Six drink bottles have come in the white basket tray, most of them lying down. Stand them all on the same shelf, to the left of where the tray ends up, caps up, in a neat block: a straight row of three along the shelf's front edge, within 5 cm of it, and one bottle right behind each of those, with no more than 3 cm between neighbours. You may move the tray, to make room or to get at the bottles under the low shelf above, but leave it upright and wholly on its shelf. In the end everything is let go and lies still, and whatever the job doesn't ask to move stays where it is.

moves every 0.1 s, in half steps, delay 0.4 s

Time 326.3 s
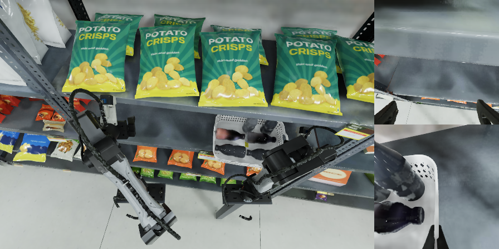C560 R617714353497559580597520489003 L441651347503555584600497498093

R500494498
R498494500
R496494500
R496494502
R496494502
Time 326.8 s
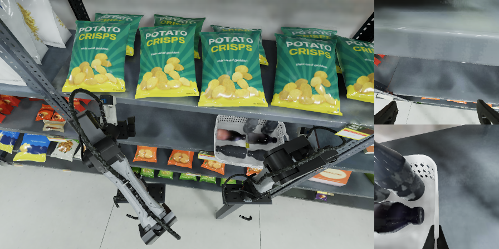C560 R618714352497560580597520489003 L441651347503555584600497498093

R496494502
R496494502500500504540
R496496502502500502540
R498498502502500500531
R496504500500500498506
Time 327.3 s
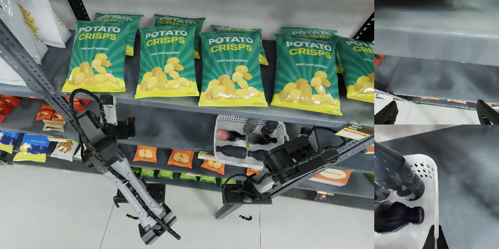C560 R618714352497560580597520489003 L441651347503555584600497498093

R496506500
R496506500
R498508498
R500506498
R502504500
